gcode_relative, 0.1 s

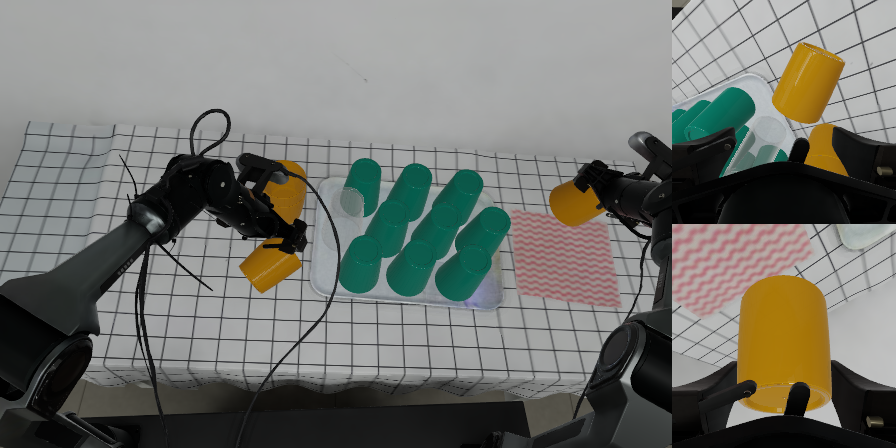R 442 -485 185, 60 -13 -79, 50 83 24, 72. L 334 73 147, 14 -36 -92, 43 86 -27, 99. Camera 5 10 838, 45 -5 -89, 4 -100 8

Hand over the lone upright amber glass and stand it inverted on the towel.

T1 G91 G1 X-2.2 Y-12.6 Z-4.0 A-2.1 B1.4 C0.0 S30.9
T2 G91 G1 X-2.6 Y1.4 Z-0.9 A2.0 B-0.6 C-2.5 S99.5
